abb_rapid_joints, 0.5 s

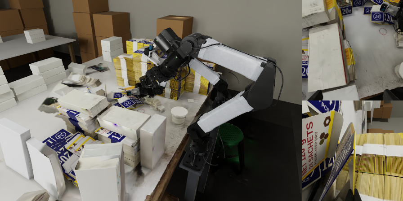R joints 16 147 76 50 40 -75, 574 -173 103, 87 -41 -28, 25 -14 96, 3. L joints -3 51 63 -62 7 8, 233 196 380, 64 -16 -75, -24 -97 0, 75. Camera -103 822 715, 42 -75 -51, -87 -49 0
T_ROB_R: MoveAbsJ [16.4,147.0,75.5,49.7,39.6,-74.8], vmax, fine, tool0;
T_ROB_R: g_MoveTo 2.6;
T_ROB_L: MoveAbsJ [-3.2,50.6,63.2,-62.2,7.0,7.8], vmax, fine, tool0;
T_ROB_L: g_MoveTo 75.2;

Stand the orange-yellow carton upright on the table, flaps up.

T_ROB_R: MoveAbsJ [19.3,126.3,67.9,35.2,39.0,-67.4], vmax, fine, tool0;
T_ROB_R: g_MoveTo 1.0;
T_ROB_L: MoveAbsJ [-3.2,50.6,63.2,-62.4,7.0,7.8], vmax, fine, tool0;
T_ROB_L: g_MoveTo 36.1;
